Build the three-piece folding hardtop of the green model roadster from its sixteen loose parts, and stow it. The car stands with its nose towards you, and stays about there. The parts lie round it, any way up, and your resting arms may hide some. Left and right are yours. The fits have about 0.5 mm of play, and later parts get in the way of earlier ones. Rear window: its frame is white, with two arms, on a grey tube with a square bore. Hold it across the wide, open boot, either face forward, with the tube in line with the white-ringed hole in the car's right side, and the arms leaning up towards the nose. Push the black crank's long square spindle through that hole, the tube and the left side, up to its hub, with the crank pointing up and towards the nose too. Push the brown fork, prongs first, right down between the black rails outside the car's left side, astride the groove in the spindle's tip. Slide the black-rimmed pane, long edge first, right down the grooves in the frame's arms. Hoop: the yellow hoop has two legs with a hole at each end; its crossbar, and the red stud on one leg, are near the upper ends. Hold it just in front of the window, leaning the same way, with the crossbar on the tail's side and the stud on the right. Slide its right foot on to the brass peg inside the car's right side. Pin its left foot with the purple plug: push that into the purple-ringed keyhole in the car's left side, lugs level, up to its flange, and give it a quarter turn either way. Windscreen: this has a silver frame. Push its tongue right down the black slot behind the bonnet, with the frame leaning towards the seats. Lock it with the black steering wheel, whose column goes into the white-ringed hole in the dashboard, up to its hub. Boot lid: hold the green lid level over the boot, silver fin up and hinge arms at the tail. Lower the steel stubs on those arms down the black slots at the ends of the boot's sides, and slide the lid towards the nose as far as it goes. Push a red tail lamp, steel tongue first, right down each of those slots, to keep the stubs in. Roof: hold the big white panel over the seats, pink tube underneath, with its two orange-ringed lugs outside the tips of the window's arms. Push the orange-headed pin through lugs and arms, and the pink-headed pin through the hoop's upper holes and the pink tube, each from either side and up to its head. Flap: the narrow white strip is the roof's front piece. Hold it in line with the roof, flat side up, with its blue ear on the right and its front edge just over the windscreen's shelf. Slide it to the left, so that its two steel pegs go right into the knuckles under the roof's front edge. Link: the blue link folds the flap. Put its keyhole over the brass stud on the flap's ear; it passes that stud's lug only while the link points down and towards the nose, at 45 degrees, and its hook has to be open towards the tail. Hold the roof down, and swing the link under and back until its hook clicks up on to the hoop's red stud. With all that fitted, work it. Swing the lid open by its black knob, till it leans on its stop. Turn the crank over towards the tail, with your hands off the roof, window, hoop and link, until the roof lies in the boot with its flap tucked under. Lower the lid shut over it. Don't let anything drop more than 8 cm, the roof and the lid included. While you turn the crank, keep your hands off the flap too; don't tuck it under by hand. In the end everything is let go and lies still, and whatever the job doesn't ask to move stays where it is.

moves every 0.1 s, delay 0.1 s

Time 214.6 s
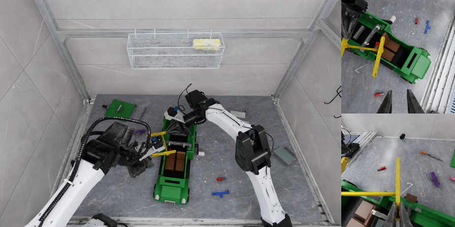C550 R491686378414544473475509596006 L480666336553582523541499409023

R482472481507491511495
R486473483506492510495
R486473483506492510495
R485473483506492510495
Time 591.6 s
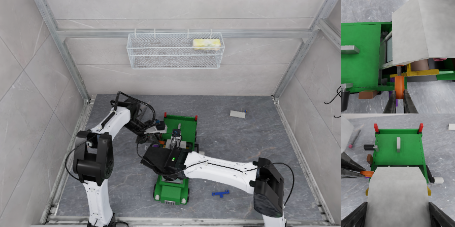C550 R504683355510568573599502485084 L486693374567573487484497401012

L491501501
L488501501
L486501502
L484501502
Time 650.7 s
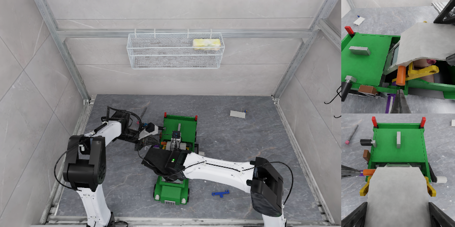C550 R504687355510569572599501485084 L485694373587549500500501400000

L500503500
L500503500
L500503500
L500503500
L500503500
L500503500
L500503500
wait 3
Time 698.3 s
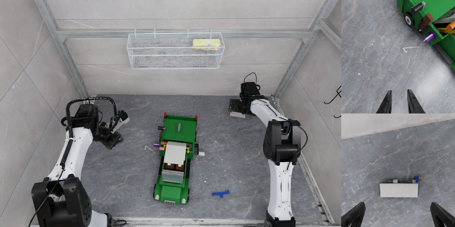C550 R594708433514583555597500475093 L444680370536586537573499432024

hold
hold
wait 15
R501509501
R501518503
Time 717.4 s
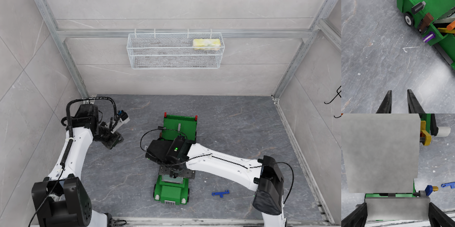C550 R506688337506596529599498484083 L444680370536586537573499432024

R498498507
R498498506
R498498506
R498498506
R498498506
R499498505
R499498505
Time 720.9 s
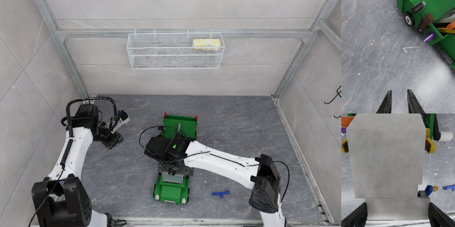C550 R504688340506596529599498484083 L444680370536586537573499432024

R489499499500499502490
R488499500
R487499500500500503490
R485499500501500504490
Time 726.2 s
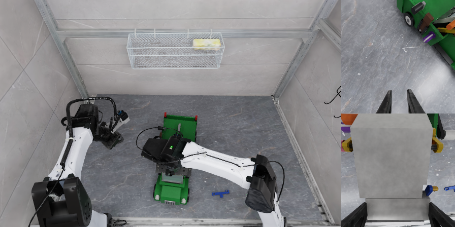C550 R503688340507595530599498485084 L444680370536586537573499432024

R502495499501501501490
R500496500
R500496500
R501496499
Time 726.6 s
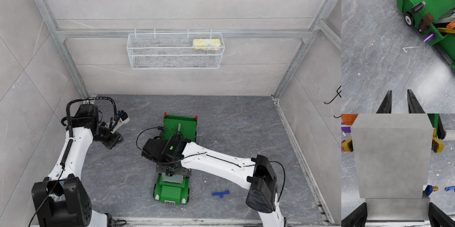C550 R503688340506595531599498485084 L444680370536586537573499432024

R501496499
R501496499
R501496499
R501496499
R501496499
R501496500
R500496500
R500497500
R500497500
R500496500
R501497500
R500497500
R501497500
R501497500
R501497500
R500497500
R501497500
R500497500
R500497500
R501497500
R500497500
R501497500
R500497500
R498497500500501502490
R495497501499501503490
R494497501
R493497500
R493498500
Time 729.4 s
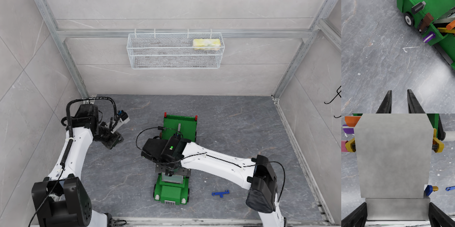C550 R502687340505595531599500484084 L444680370536586537573499432024

R493500500
R492502500499500501490
R490503500499500502490
R488505500499499503490
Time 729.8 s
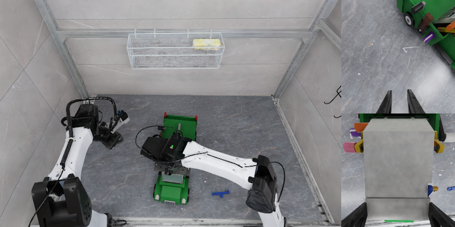C550 R501686340504595532599502484084 L444680370536586537573499432024

R486505500499499504490
R483505500499499505490
R484505500499499505490
R484505500499499505490
R487506500499499503490
R490506499498499502490
R492507499498499501490
R495507499498500500490
R498508498498500498490
R501508498497500497490
R501508498497500497490
R499508499498500498490
R499508499498500498490
R499508499498500498490
R499508499498500498490
R499508499498500498490
R499507499
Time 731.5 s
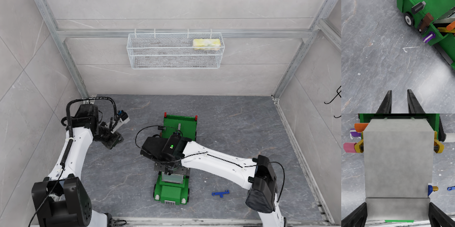C550 R501686340505595532599501484084 L444680370536586537573499432024

R500504499
hold
hold
hold
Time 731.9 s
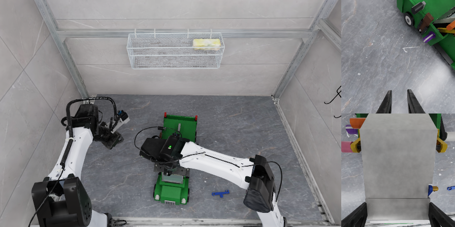C550 R501687340506595531599499484084 L444680370536586537573499432024

R500500500499500500514
R500500500499500500511
R500500500499500500510
R501502499
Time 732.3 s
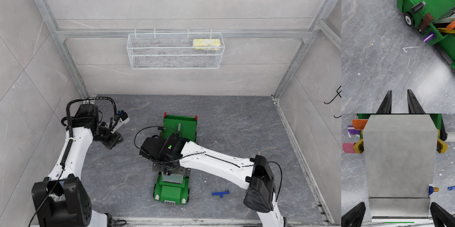C550 R501687340505595531599500484093 L444680370536586537573499432024

R502503499
R502503499
R502503499
R502503499
R502503499
R503502499500500499500
R502496497
R502490496
R502485494
R503483492
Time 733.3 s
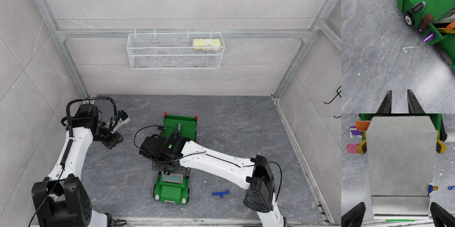C550 R500684340503595532599502484093 L444680370536586537573499432024

R505484490499500497500
R506484490499500496500
R506484490499500496500
R507485490499500496500
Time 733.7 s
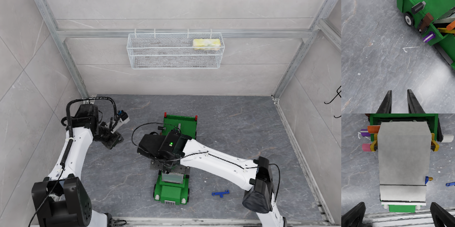C550 R499678338502595532599503485093 L444680370536586537573499432024

R518490492497494492500
R529493494494488489500
R537497494492481487500
R541497492491477487500
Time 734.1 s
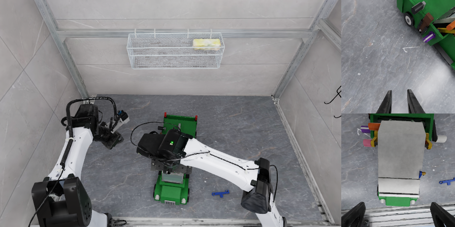C550 R502677336507596528600495493093 L444680370536586537573499432024

R544494493491476488500
R542490493491475490500
R540492492491474491500
R541496492490474490500
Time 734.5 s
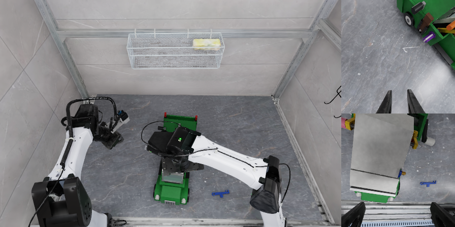C550 R514677335512597522597484516093 L444680370536586537573499432024

R541499492490474489500
R540499492490473489500
R540500492490473490500
R540500491490473490500
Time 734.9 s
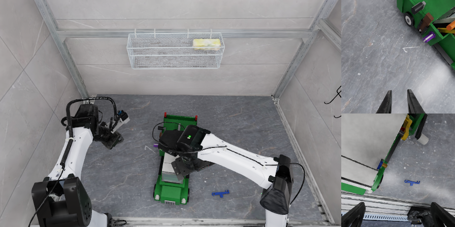C550 R524678334519597516588476540093 L444680370536586537573499432024

R541501491490474490500
R540502492490474490500
R540503492489474490500
R540504493490474489500
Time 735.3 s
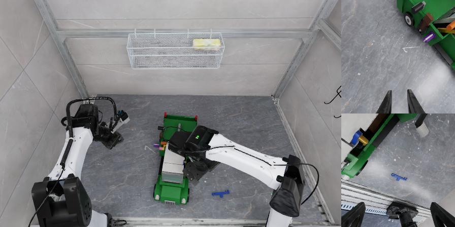C550 R535681333525596512574473562093 L444680370536586537573499432024

R540505493490474489500
R541506493491473489500
R541507494491473490500
R540508496491473491500
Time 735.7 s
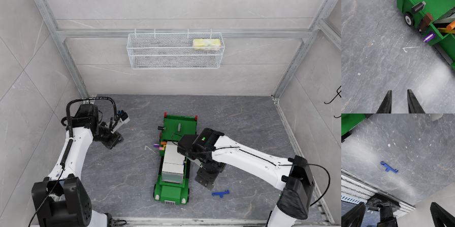C550 R546684331534594508554474580093 L444680370536586537573499432024

R538509497492474491500
R537511498492474491500
R533511498493476491500
R529510498493478492500
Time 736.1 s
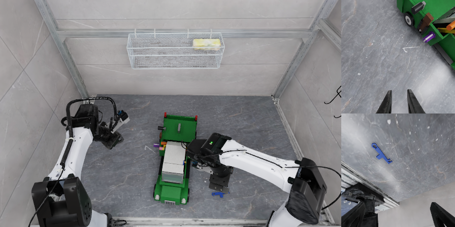C550 R557689330541591508531478592093 L444680370536586537573499432024

R523509499495482494500
R520508499496486496500
R509515497494486496500
R500520494492485496500
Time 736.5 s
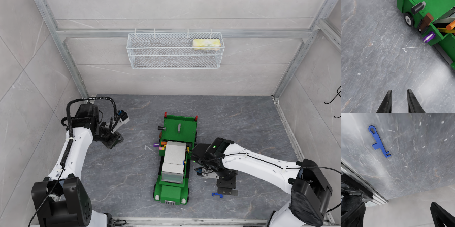C550 R561693330545589509516482597093 L444680370536586537573499432024

R495524493491485495500
R497520493492489495500
R498518492493490496500
R499515492493492497500
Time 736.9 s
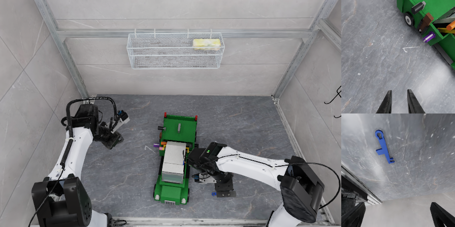C550 R559699330546588509505487599093 L444680370536586537573499432024

R499515490493492496500
R500515490493493496500
R501513490493494496500
R502511490493494497500
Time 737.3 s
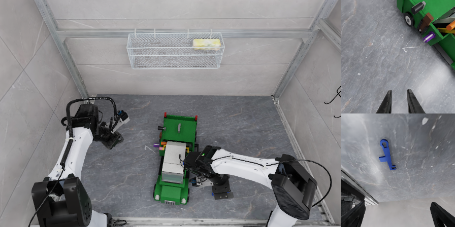C550 R556703329547588509499490600093 L444680370536586537573499432024

R502510490493495497500
R503510490493495497500
R504509490493495496500
R505507490494496497500
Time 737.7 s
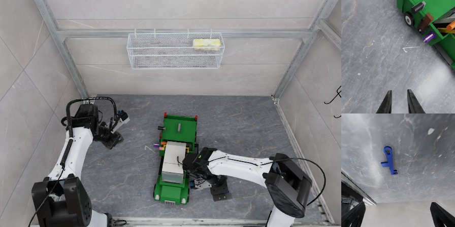C550 R555705329548587509495493600093 L444680370536586537573499432024

R506504490495497497500
R507502491496498497500
R507502491496499497500
R508502491496499497500
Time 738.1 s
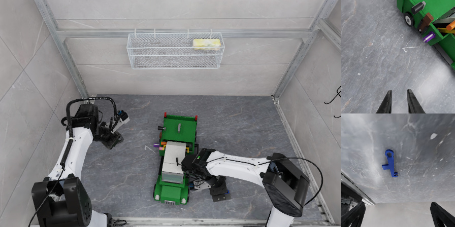C550 R555706329548587509494494600093 L444680370536586537573499432024

R508502491496499497500
R508502491496499497500
R508502491496499497500
R508502491496499497500
R506501492496499498500
R504499495497499498500
R503498497
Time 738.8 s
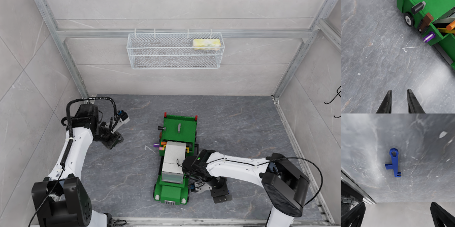C550 R556707328549587507493496600093 L444680370536586537573499432024

R503498497
R503498497
R503498497
R503498497
R503498497
R503498498
R503498498
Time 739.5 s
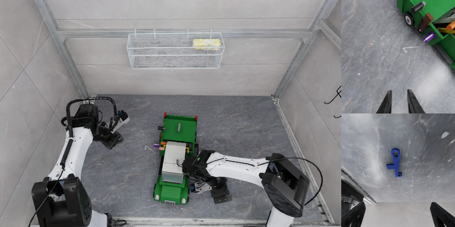C550 R556706327549587506493497600093 L444680370536586537573499432024

R502499499
hold
hold
R503508500500500500460
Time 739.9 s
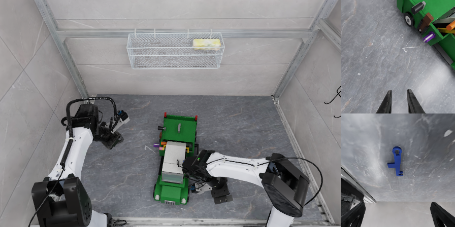C550 R556706327550587506493497600093 L444680370536586537573499432024

R505518501500500501460
R505526501500500501460
R501528505502501503480
R497522507503501504489
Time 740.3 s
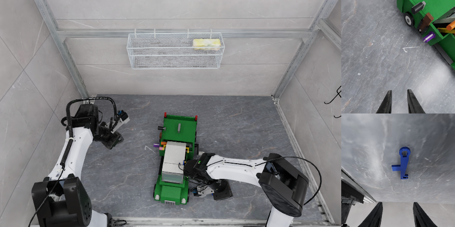C550 R559712325552585505491500600035 L444680370536586537573499432024

R496518508503501504500
R496516508503501504500
R498516507502501503500
R499515506502501502500
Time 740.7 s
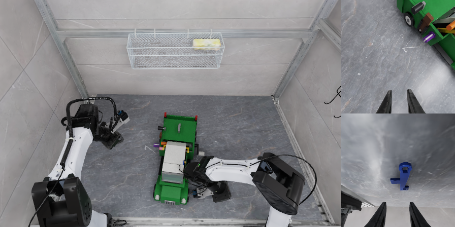C550 R559716325551586505491499600034 L444680370536586537573499432024

R499513507502501502500
R499512507502501503500
R499512507502501503500
R500512506502501502500
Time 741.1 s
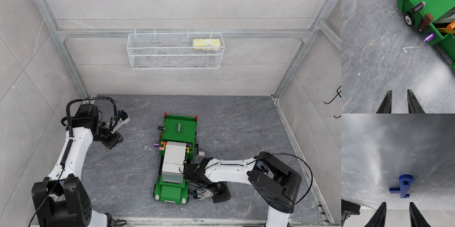C550 R559719325550586505491499600034 L444680370536586537573499432024

R499510506502501502500
R499507506502501502500
R498504506502501502500
R499503506502502502500
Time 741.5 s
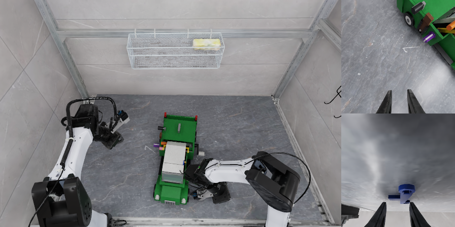C550 R559721326550586506491499600034 L444680370536586537573499432024

R499503506502502501500
R499503505502502501500
R499503505502501501500
R499502505502501502500
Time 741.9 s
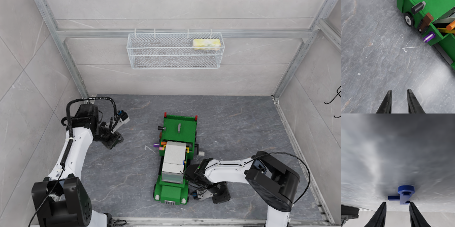C550 R559721326550586505491499600034 L444680370536586537573499432024

R499502506502501502500
R499502506502501502466
R499502505502501502466
R499502505502501502488
R499502505502501502494
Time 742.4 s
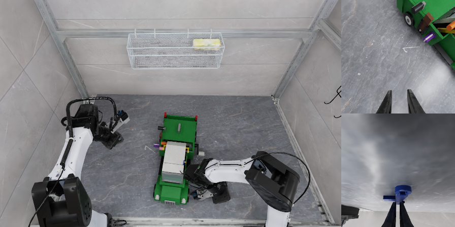C550 R559721326550586505491499600007 L444680370536586537573499432024

R499502506502501502494
R499502505502501502494
R499502505503502502494
R499502505503502502494
R499502505503502502494
R499502505503502501494
R499502505503502502494
R499502505503502502494
R499502505503502501494
R499502505503502502494
R499502505503502502494
R499502505503502501494
R499502505503502501494
R499502505503502502494
R499502505503501502494
R499502505503501502494
R499502505503502502494
R499502505503502501494
R499502505503502502494
R499502505503502502494
R499502505503502501494
R499502505503502501494
R499502505503502502494
R499502505503501502494
R499502505503502502494
R499502505503502501494
R499502505503502502494
R499495505503502502494 L515499498498498501476
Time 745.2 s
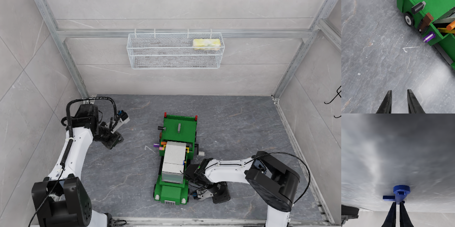C550 R559721326550586505491499600007 L444680370536586537573499432024

R499488505503501501494 L529499495495497502476
R499481505503501502494 L541498493493496504492
R498480505503501502494 L530497494494495503500
R497475506503501502494 L525494495494492504500
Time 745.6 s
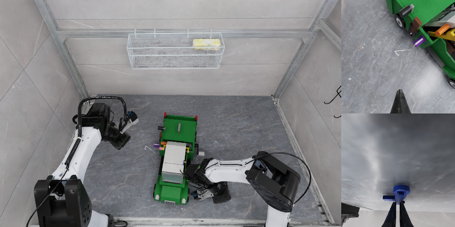C550 R560719326550587505491499600007 L457681368535588531571496430000

R498472505503501501494 L526493497493490505500
R499470504 L535493496492490505500
R500475503 L526497497493492504500
R497477504500504505494 L523501496492490505500
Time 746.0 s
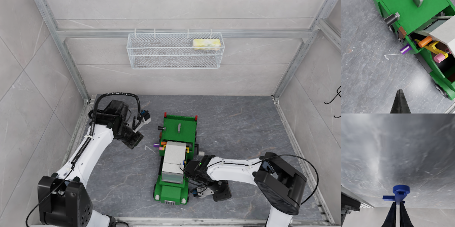C550 R559713326549587506491499600007 L468679366531591527573495432000

R494479505498506509494 L525500495491489505500
R489478506497508514494 L535498495491490506500
R490481505498506512494 L526498496494492504500
R489483502497505512494 L523499496493491505500
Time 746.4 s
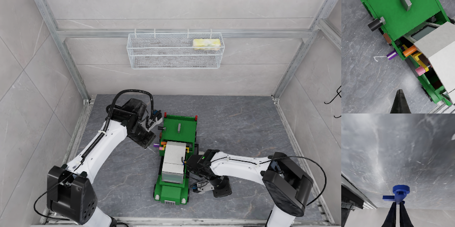C550 R557709328542591501497500600007 L479679365527594521577492436000

R488485501496505513494 L525500495492490506500
R485484503496507516494 L535498495491491506500
R487485504498506513494 L527500494493493505500
R484483504497507516494 L523500493492492506500
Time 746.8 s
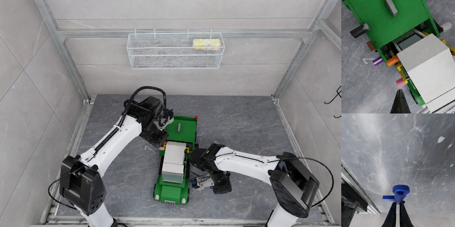C550 R555707328533594495502505600007 L490678363524596515579490440000

R481482504495508520494 L524500493492491507500
R477480506494510524494 L527499495493492506500
R474478507494510526494 L526501492493493506500
R471479506494510527494 L511502493494494505500
